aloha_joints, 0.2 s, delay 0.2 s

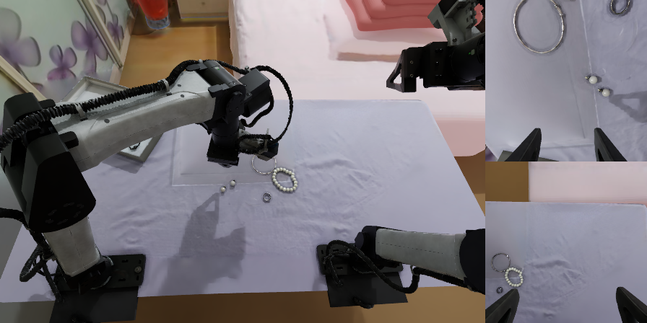R joints -12 77 99 -83 -5 -11, 281 -356 309, 50 -2 -87, 0 -100 2, 94. L joints -52 114 98 -71 -2 51, 247 2 105, 6 -3 -100, -97 23 -7, 50. Camera -32 -6 617, 45 -5 -89, -5 -100 3
[-0.908, 1.996, 1.717, -1.232, -0.029, 0.893, 0.54, -0.216, 1.345, 1.730, -1.444, -0.092, -0.194, 1.00]

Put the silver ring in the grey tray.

[-1.150, 2.251, 2.012, -1.348, 0.003, 0.684, 0.51, -0.216, 1.345, 1.730, -1.444, -0.092, -0.194, 1.00]
